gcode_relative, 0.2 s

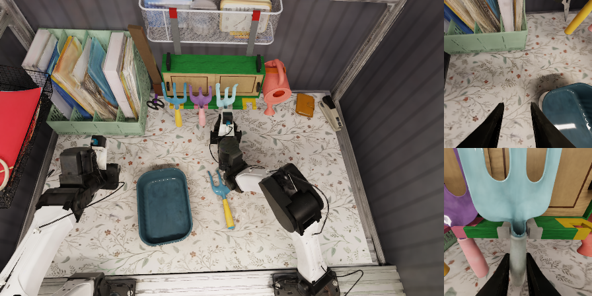R 528 -70 144, 100 1 -4, 1 -100 0, 23. L 339 289 149, 64 -6 -77, -9 -100 0, 44. Camera 12 -1 908, 46 -7 -89, -4 -100 5

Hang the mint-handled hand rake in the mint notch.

T1 G91 G1 X7.9 Y0.7 Z-0.1 A0.4 B-0.6 C-0.2 S0.3
T2 G91 G1 X0.0 Y0.0 Z0.0 A0.0 B0.0 C0.0 S44.2
